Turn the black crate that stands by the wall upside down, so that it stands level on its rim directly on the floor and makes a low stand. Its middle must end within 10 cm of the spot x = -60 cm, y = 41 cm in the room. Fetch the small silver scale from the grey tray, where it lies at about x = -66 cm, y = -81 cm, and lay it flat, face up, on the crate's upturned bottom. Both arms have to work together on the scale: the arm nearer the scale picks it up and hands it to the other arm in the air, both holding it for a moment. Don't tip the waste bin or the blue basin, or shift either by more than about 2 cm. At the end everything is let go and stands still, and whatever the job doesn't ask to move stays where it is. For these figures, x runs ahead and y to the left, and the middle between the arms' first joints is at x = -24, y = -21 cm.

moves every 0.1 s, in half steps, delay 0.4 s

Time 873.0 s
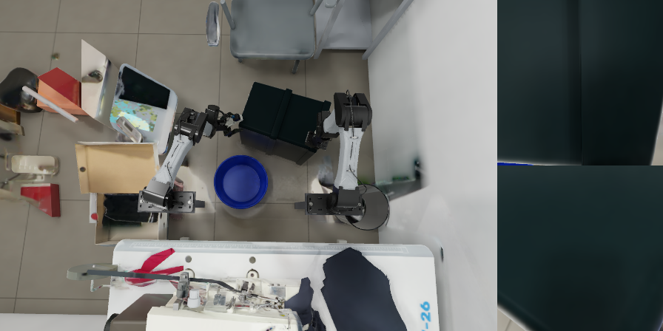C581 R490834361580556522525501403066 L577818330495600500593505465000

R504504496498500502495 L506522486
R504502498500500502495 L506524484498500496500
R502502500500500502495 L506526484
R500502500500498500495 L506526482
R500500502500498500495 L506526482
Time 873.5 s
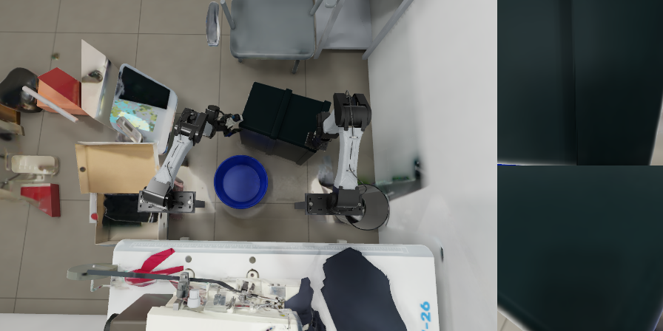C581 R490835360580556521525500403056 L577819328495600499593504464000

R500500502500498500495 L506524482
R500500502500500500495 L508524482
R500500504502500500508 L506524482
R502498504 L506524482
R502498504 L506526482
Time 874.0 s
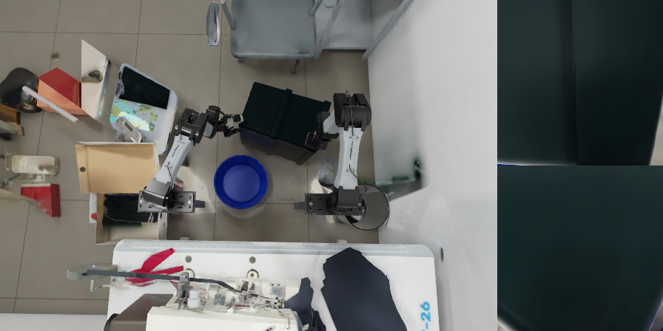C581 R490835360580557520525499403050 L577819328495600499593504464000

L506524482
L508524482
L506524482
R502498504 L506524482
L506524482
L506524482
L506526482
L506524482
R514484504504504496500 L508524486
R528470506506510490500 L508524492
R546448506510518482500 L508524492
R564428506514524476500 L508524492
R578410505516532470500 L506524492
R592390503518538464500 L506524492
R594390501518538464500 L506524490
R596388497518538466500 L506524490
